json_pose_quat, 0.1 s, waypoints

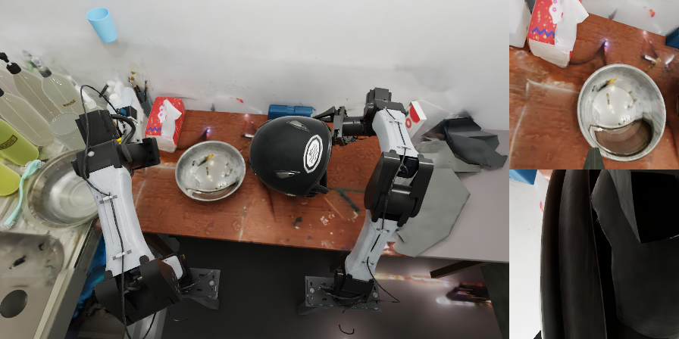R 441 -133 202, 20 91 -37, -96 10 -26, 52. L 285 308 258, 64 -11 -76, 13 -96 24, 0. Camera -112 14 890, 49 3 -87, 7 -100 0
{"right": {"position": [0.441, -0.133, 0.202], "rotation": [0.484, -0.605, 0.563, 0.287], "gripper": 0.052}, "left": {"position": [0.285, 0.308, 0.258], "rotation": [0.093, 0.934, 0.103, 0.330], "gripper": 0.000}}

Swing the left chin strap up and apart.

{"right": {"position": [0.435, -0.125, 0.230], "rotation": [0.517, -0.597, 0.533, 0.304], "gripper": 0.017}, "left": {"position": [0.290, 0.310, 0.268], "rotation": [0.092, 0.931, 0.099, 0.340]}}
